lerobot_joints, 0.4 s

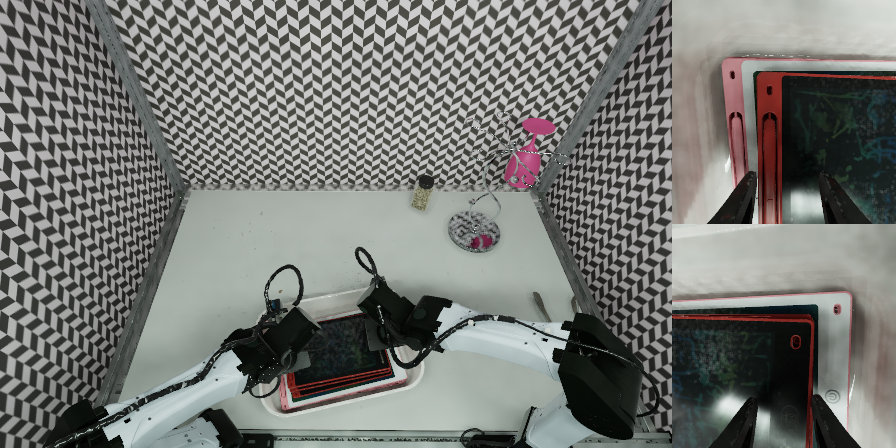R joints 56 94 60 -33 8 42, 227 -11 66, 33 24 -91, 23 -96 -17, 39. L joints -46 60 35 -44 -13 -57, 180 172 67, 39 -9 -92, 20 -96 18, 42. Camera -120 75 882, 63 0 -77, 1 -100 0
{"right_j1.pos": 55.7, "right_j2.pos": 94.2, "right_j3.pos": 60.1, "right_j4.pos": -32.5, "right_j5.pos": 7.7, "right_j6.pos": 42.1, "right_grip.pos": 42, "left_j1.pos": -45.8, "left_j2.pos": 59.7, "left_j3.pos": 34.6, "left_j4.pos": -43.7, "left_j5.pos": -13.3, "left_j6.pos": -57.2, "left_grip.pos": 46}

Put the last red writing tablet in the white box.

{"right_j1.pos": 57.2, "right_j2.pos": 94.9, "right_j3.pos": 58.4, "right_j4.pos": -25.0, "right_j5.pos": 4.1, "right_j6.pos": 43.5, "right_grip.pos": 42, "left_j1.pos": -46.6, "left_j2.pos": 61.1, "left_j3.pos": 34.0, "left_j4.pos": -35.2, "left_j5.pos": -11.8, "left_j6.pos": -58.9, "left_grip.pos": 45}
